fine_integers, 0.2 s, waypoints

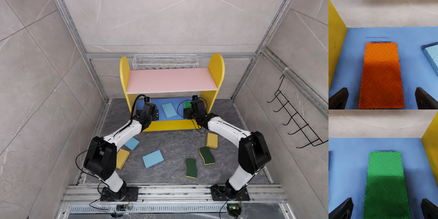R 461 -132 180, 79 4 -61, 6 -100 1, 91. L 442 163 185, 79 4 -62, 5 -100 -1, 90. Camera -120 61 888, 64 0 -77, 0 -100 0
46130,-13214,18003,-27985,-970,-13846,9132,44206,16323,18546,-27981,-573,-13626,9013

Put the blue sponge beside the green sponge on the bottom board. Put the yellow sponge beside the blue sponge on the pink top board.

42609,-12997,19419,-27662,-1658,-13893,9180,39830,17105,20120,-28078,-492,-13709,9162
